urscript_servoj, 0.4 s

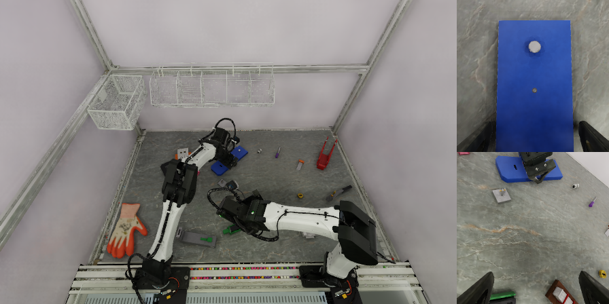R joints 68 98 68 -39 45 28, 249 -7 123, 75 -3 -67, 33 -85 41, 92. L joints -22 141 116 -37 12 21, 531 54 18, 35 -35 -87, -72 -70 0, 89. Camera -118 54 881, 63 0 -78, -1 -100 -1
servoj([1.1839, 1.7132, 1.1897, -0.6822, 0.7855, 0.4936]) # right
rq_move(0) # right
servoj([-0.3781, 2.4588, 2.0322, -0.6444, 0.2037, 0.3656]) # left
rq_move(8) # left

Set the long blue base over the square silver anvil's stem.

servoj([-0.3781, 2.4590, 2.0323, -0.6440, 0.2008, 0.3654]) # left
rq_move(123) # left
